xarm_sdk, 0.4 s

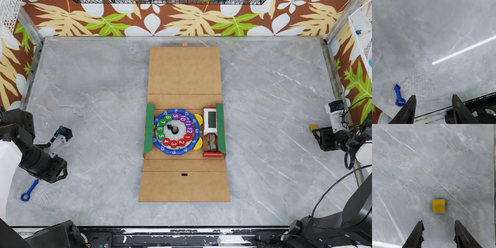R 332 -447 48, 61 10 -79, 17 -99 0, 42. L 193 365 86, -2 -3 -100, -42 -91 4, 42. Camera -4 -2 854, 41 -1 -91, -1 -100 0
right.set_servo_cartesian([332.0, -447.0, 48.3, 180.0, -38.0, 9.5])
right.set_gripper_position(380)
left.set_servo_cartesian([192.8, 365.4, 85.8, 177.8, 0.0, -24.7])
left.set_gripper_position(383)

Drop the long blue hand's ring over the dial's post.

right.set_servo_cartesian([332.2, -447.0, 48.3, 179.9, -38.1, 9.6])
right.set_gripper_position(383)
left.set_servo_cartesian([171.4, 417.2, 73.8, 180.3, 0.0, -15.9])
left.set_gripper_position(389)
